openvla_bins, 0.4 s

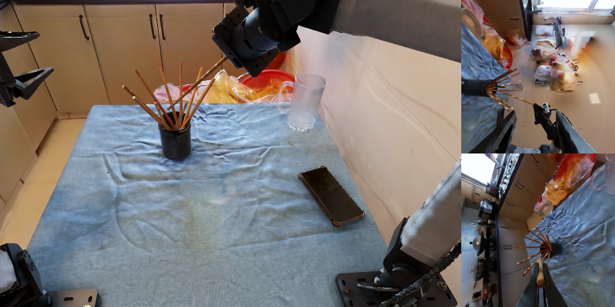R -1 -187 555, -32 -8 94, 67 69 29, 6. L -322 -167 498, 56 -54 63, 2 -75 -66, 58. Camera 544, 4 -73 -68

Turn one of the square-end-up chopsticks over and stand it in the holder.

125 120 119 141 76 154 0 128 128 128 128 128 128 157
